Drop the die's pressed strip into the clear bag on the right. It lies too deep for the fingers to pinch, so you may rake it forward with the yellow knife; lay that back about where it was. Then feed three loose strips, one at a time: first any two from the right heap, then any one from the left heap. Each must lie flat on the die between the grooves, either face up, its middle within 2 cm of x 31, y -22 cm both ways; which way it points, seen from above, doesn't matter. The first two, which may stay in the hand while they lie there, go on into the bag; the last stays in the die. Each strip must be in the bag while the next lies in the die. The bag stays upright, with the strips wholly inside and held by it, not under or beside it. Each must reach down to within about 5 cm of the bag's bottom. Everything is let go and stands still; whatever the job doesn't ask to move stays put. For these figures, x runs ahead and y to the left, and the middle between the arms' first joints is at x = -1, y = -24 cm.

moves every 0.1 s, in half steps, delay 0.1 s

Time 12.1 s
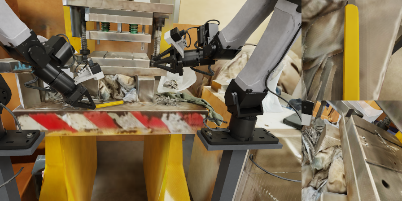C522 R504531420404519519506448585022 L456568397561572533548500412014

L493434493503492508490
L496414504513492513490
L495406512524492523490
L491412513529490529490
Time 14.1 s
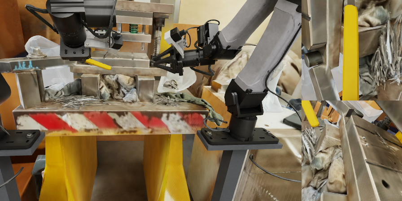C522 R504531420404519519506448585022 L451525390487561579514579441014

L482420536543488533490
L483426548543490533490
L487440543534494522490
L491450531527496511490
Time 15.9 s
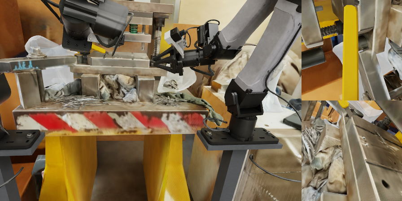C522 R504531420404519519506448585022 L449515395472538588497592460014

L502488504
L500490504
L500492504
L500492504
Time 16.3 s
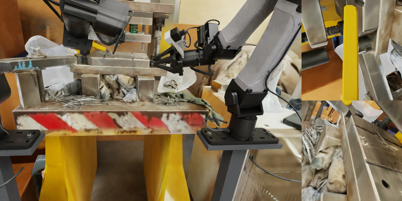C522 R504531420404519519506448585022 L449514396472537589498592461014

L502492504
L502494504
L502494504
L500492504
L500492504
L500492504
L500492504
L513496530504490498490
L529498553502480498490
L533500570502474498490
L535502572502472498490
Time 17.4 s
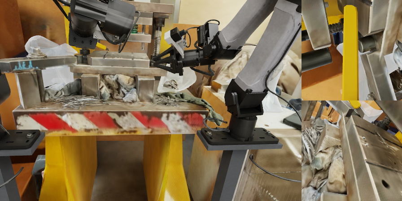C522 R504531420404519519506448585022 L450513401464536586500592461014

L529504569504476500490
L527506567506478503490
L524512561508484499490
L523512553511488495490
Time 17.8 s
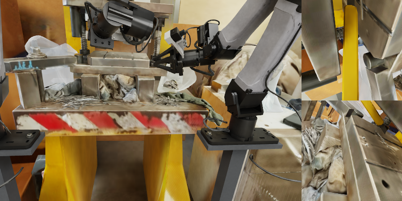C522 R504531420404519519506448585022 L455514413452535580505593462014

L520512540511492493490
L522512535511494493490
L521516532511494495490
L516514524509496495490
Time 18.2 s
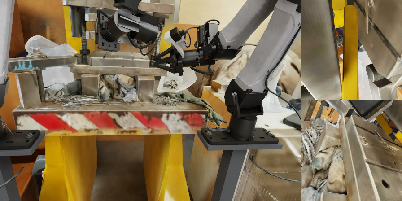C522 R504531420404519519506448585022 L457516418447533579506593465014

L510516515506498497490
L507516507504500498490
L506520503504500500490
L504526502502502502490
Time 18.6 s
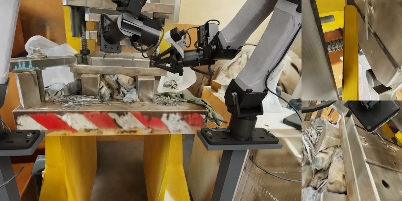C522 R504531420404519519506448585022 L457517420446531578505594466014

L504528500
L504526500
L504520500
L504514498498502504490
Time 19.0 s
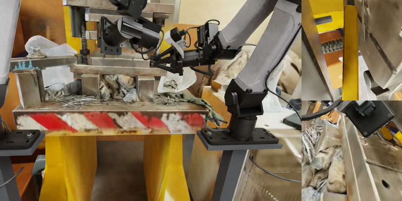C522 R504531420404519519506448585022 L457518420446531578505594467014

L505510494495502506490
L502510496495502506490
L502510496495502506490
L504510496496502504490
L504510496496502504490
L504510496495502506490
L504510496496502504490
L504510496496502504490
L504510496496502504490
L504510496496502504490
L504510496496502504490
L502510496496502504490
L502508496496502504490
L500508498
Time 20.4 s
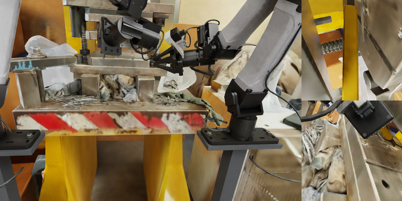C522 R504531420404519519506448585022 L457519420446531578505594466014

L500508498
L500508498
L500508498
L500508498
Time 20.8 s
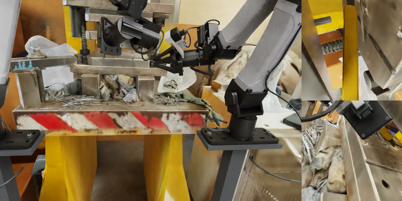C522 R504531420404519519506448585022 L457519420446531578504594466014

L500508498
L500508498
L500508498
L500508498
L500508498
L500506498
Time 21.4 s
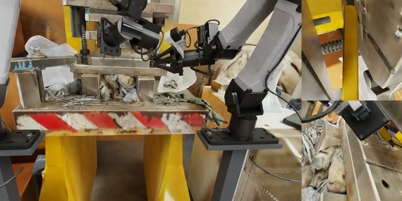C522 R504531420404519519506448585022 L457519420446531578503594465014

L502504500
hold
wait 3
L501500490500504500490
L498498480500508502490
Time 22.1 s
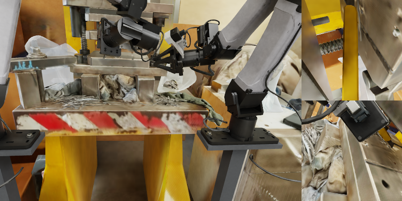C522 R504531420404519519506448585022 L457519420446531578503594465014

L495498471498510504490
L492496463494510501490
L488494461492510499490
L486494460492508497490
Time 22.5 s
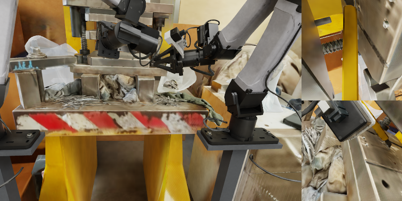C522 R504531420404519519506448585022 L457520417449527582497594467014

L482494462490508499490
L482494464490506499490
L483494470492504499490
L483494472492502499490
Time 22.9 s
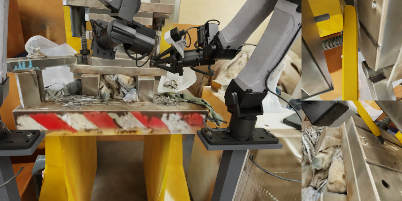C522 R504531420404519519506448585022 L456519414452527583494594466014

L481494474492502499490
L477494471492502501490
L475494471490502503490
L478494476490500503490
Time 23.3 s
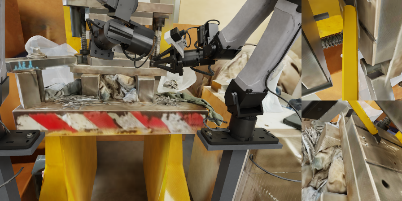C522 R504531420404519519506448585022 L455519411454527585494594466014

L480492480492500503490
L483494486492498499490
L487496491494498497490
L487496491494498497490
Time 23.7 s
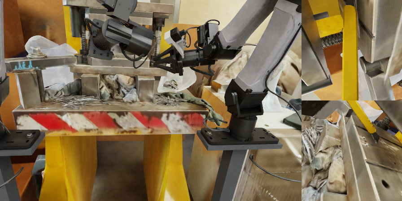C522 R504531420404519519506448585022 L455519410455528585494594466014

L487496491494498497490
L487496491494498497490
L487496491494498497490
L487496491494498497490
L489496493
L492498495
L496498498
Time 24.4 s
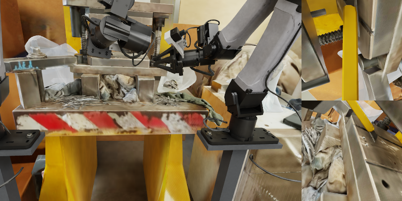C522 R504531420404519519506448585022 L454519410455530584496593464014

hold
hold
hold
hold
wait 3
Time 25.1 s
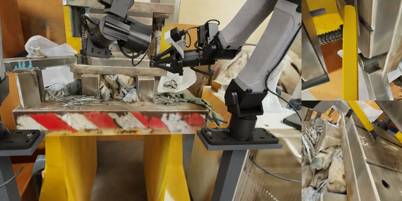C522 R504531420404519519506448585022 L454519409455530584496593464014

hold
hold
hold
hold
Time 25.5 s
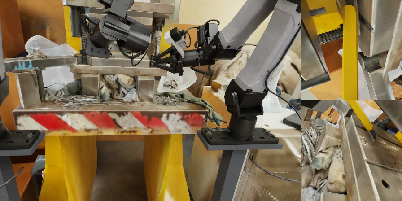C522 R504531420404519519506448585022 L454519409454530584495593464014

L503492506492502501490
L507484511484502500490
L508476515479506506490
L514472520475508507490
L512474523475510511490
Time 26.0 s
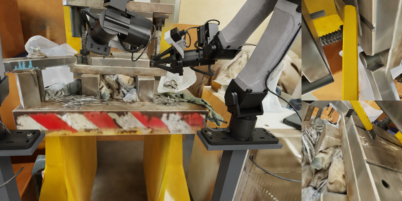C522 R504531420404519519506448585022 L454517409455533583492591459014

L514476524475510511490
L514482524472510517490
L512488523470510521490
L510496517478508518490
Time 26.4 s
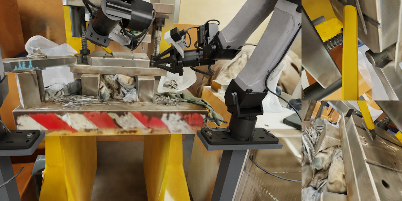C522 R504531420404519519506448585022 L455513412455540580481583447014

L509504513487506513490
L509504511495502506490
L509500511502502502490
L509502511
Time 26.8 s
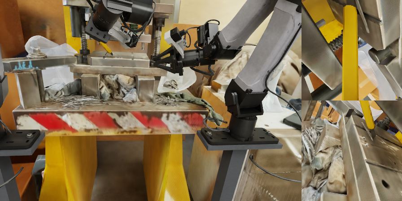C522 R504531420404519519506448585022 L455511413456542579476579444014

L509502511
L509502511
L509502511
L509502511
L509502511
L509502511
L509504511
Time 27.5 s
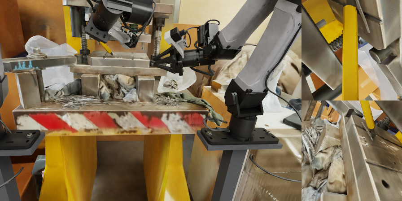C522 R504531420404519519506448585022 L455511413456542579474579444014

L509504509
L507504509
L507504507
L507504507
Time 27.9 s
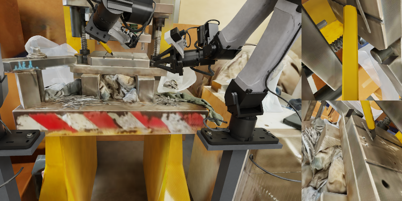C522 R504531420404519519506448585022 L455511413456542580473578444014

L507504507503498494490
L507504507503498494490
L507504507503498494490
L507504507503498494490
L507504507
L505504507
L506502505
L504502502
